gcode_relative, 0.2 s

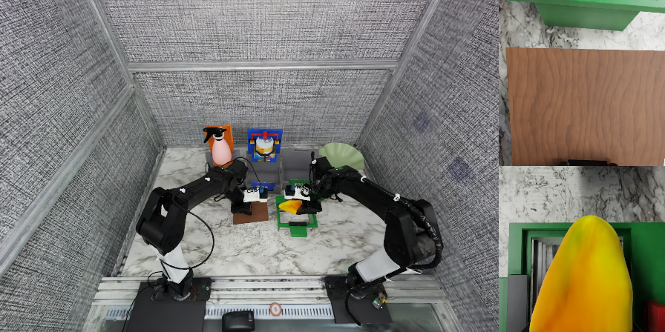R 266 -130 124, 3 51 -86, 100 -4 1, 49. L 266 67 101, -6 -44 -90, -100 -1 7, 24. Camera -156 56 856, 66 1 -75, -1 -100 -2

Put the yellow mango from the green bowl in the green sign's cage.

T1 G91 G1 X0.4 Y-0.6 Z-1.4 A0.0 B0.0 C0.0 S7.5
T2 G91 G1 X0.0 Y0.0 Z0.0 A0.0 B0.0 C0.0 S0.0
